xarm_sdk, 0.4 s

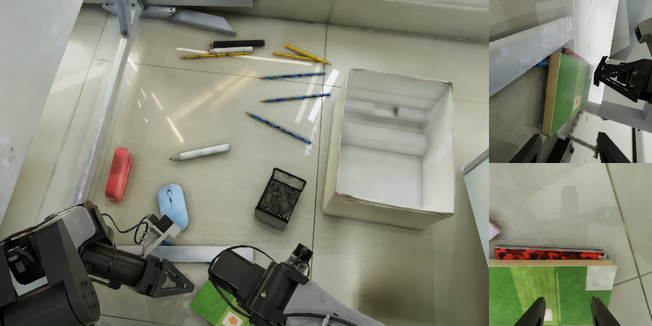R 130 20 62, -1 -2 -100, -53 -85 2, 45. L 155 186 62, -18 -88 -44, -9 -44 90, 57. Camera 105 64 845, 37 2 -93, 6 -100 0
right.set_servo_cartesian([129.5, 19.6, 62.1, 178.9, 0.1, -31.8])
right.set_gripper_position(418)
left.set_servo_cartesian([155.2, 186.2, 62.1, 116.4, 0.1, -11.7])
left.set_gripper_position(524)

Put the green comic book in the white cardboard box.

right.set_servo_cartesian([132.3, 15.1, 32.4, 179.3, 0.4, -31.7])
right.set_gripper_position(413)
left.set_servo_cartesian([154.8, 175.8, 34.8, 117.5, -0.6, -11.6])
left.set_gripper_position(521)
